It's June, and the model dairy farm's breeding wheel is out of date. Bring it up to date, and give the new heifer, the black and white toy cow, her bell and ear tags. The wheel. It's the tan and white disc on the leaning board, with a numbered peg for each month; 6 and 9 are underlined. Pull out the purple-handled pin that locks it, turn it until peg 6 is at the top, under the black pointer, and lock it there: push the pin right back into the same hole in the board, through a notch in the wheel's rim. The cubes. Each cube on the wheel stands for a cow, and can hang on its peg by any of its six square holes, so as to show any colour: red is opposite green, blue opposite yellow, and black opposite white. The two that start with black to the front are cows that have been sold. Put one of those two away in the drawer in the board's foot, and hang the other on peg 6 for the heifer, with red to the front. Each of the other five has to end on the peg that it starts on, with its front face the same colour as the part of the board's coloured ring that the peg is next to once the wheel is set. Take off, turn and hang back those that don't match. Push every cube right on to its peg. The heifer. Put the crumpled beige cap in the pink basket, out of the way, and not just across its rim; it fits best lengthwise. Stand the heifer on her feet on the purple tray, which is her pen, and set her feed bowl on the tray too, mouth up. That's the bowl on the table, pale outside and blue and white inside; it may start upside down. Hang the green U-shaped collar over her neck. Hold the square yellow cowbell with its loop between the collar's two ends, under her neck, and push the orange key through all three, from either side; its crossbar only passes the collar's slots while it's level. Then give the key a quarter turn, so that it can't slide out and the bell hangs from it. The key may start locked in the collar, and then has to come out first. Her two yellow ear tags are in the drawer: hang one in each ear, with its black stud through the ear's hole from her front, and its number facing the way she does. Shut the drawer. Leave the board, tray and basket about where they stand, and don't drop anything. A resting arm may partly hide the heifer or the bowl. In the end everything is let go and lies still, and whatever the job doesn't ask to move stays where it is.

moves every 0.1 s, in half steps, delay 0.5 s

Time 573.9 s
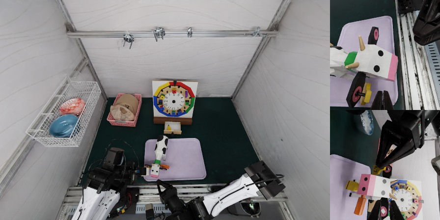C550 R495669286438525575491404525014 L480675298577562516502522402000

L502496503
L502496503
L503496501
L503496501
L503496501
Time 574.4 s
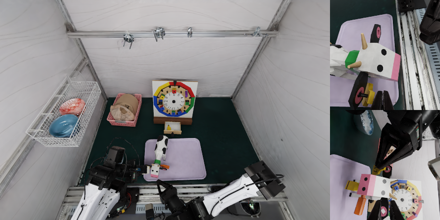C550 R495669286438525575491404525014 L480676298576563514502519402000

L502496499
L502496499
L502496499
hold
L501496502502498499500
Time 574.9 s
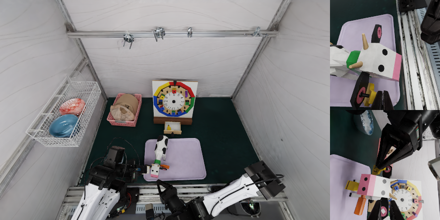C550 R495669286438525575491404525014 L480676299576563514502520402000

L502494503
L501494506
L503492508
L501492509
L501492509
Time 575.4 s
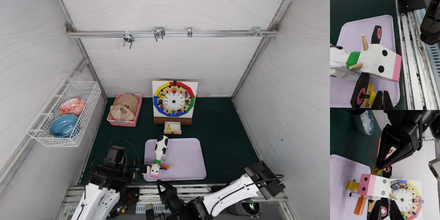C550 R495669286438525575491404525014 L480675299577563514501520402000

L502490511
L501490509
L501488509
L501490509
L501490509
